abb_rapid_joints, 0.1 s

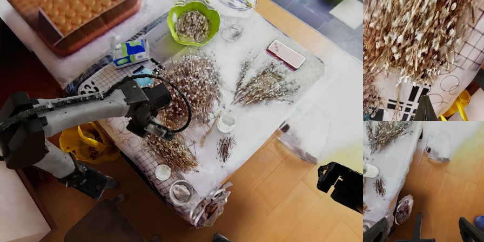R joints -14 78 99 -83 -5 -11, 280 -361 311, 47 -2 -88, -3 -100 1, 93. L joints -31 98 67 -61 0 62, 250 163 66, -3 3 -100, -100 5 3, 1. Camera 95 -54 786, 31 15 -94, 43 -90 0
T_ROB_R: MoveAbsJ [-13.8,77.6,98.5,-83.1,-5.3,-10.7], vmax, fine, tool0;
T_ROB_R: g_MoveTo 93.2;
T_ROB_L: MoveAbsJ [-30.8,98.3,66.9,-60.7,-0.5,62.4], vmax, fine, tool0;
T_ROB_L: g_MoveTo 1.4;

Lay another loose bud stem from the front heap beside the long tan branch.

T_ROB_L: MoveAbsJ [-22.7,95.3,65.1,-60.5,-0.5,64.3], vmax, fine, tool0;
T_ROB_L: g_MoveTo 0.0;
